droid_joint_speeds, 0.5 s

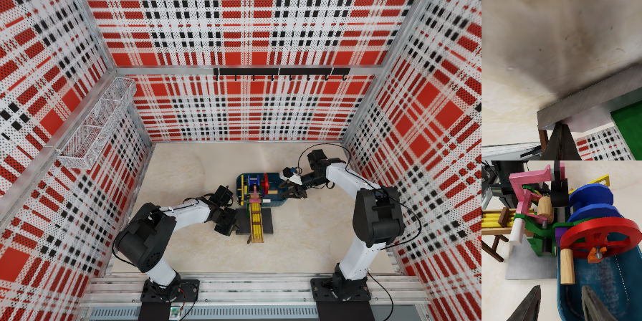R joints 8 104 75 -52 -54 -78, 334 -121 146, -4 82 -57, 100 3 -3, 40. L joints -34 94 46 -24 24 -99, 222 67 35, -1 -49 -87, 87 -43 23, 0. Camera -125 52 895, 64 0 -77, -1 -100 0

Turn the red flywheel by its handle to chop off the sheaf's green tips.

[0.09, 0.01, -0.09, 0.23, 0.03, 0.17, 0.56, 0.01, 0.06, -0.05, -0.04, -0.04, -0.01, 1.00]
